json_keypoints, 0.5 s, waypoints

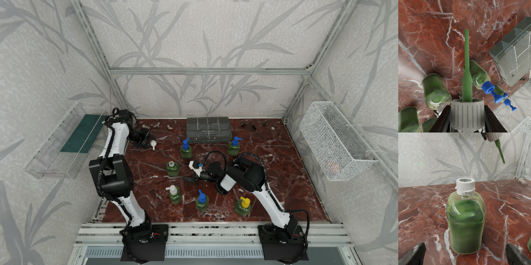R 294 148 56, 25 97 -4, 97 -25 0, 82. L 390 310 185, 28 -45 -85, 76 -44 49, 32. Camera -115 56 886, 64 1 -77, 1 -100 -1
{"right": {"points": [263.6, 31.6, 60.8, 244.6, 160.4, 56.4, 343.0, 134.8, 56.5]}, "left": {"points": [356.1, 364.0, 286.9, 409.6, 298.6, 197.9, 370.4, 321.3, 172.7]}}

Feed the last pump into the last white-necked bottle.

{"right": {"points": [263.6, 31.4, 59.4, 244.9, 160.2, 55.5, 342.5, 134.9, 55.9]}, "left": {"points": [320.9, 338.8, 329.6, 358.2, 266.1, 241.2, 339.4, 267.3, 234.5]}}
